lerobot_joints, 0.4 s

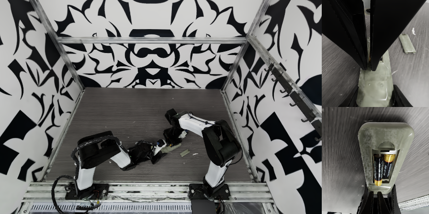R joints 30 102 64 -51 -19 90, 242 -102 47, -15 29 -95, -87 -50 -2, 5. L joints -59 115 33 55 1 1, 217 -74 12, 43 -77 -48, -88 -48 0, 50. Camera -135 -49 871, 62 -1 -78, 0 -100 1
{"right_j1.pos": 30.1, "right_j2.pos": 101.7, "right_j3.pos": 64.1, "right_j4.pos": -51.4, "right_j5.pos": -19.1, "right_j6.pos": 89.9, "right_grip.pos": 5, "left_j1.pos": -59.0, "left_j2.pos": 114.9, "left_j3.pos": 33.1, "left_j4.pos": 54.6, "left_j5.pos": 0.5, "left_j6.pos": 0.6, "left_grip.pos": 52}

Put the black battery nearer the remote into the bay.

{"right_j1.pos": 28.1, "right_j2.pos": 103.7, "right_j3.pos": 63.3, "right_j4.pos": -51.0, "right_j5.pos": -19.4, "right_j6.pos": 87.4, "right_grip.pos": 5, "left_j1.pos": -59.0, "left_j2.pos": 114.9, "left_j3.pos": 33.1, "left_j4.pos": 54.6, "left_j5.pos": 0.5, "left_j6.pos": 0.6, "left_grip.pos": 41}
